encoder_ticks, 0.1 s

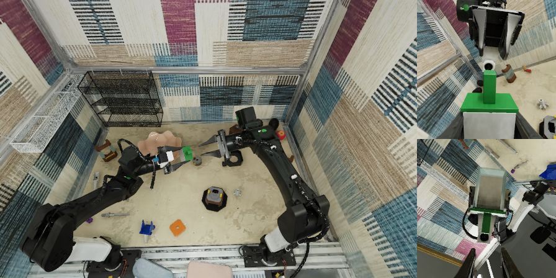R joints 17 87 92 -55 -67 92, 279 -58 343, -4 95 -30, -77 -22 -60, 29. L joints -28 78 45 38 46 29, 296 14 293, 28 -96 4, -82 -26 -52, 47. Camera -132 -73 893, 64 -1 -77, -3 -100 -1
2246,3038,3091,1422,1282,3095,29,1726,2941,2555,2476,2573,2381,47

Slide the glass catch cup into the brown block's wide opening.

2251,3036,3090,1425,1274,3101,29,1730,2958,2565,2525,2619,2412,36
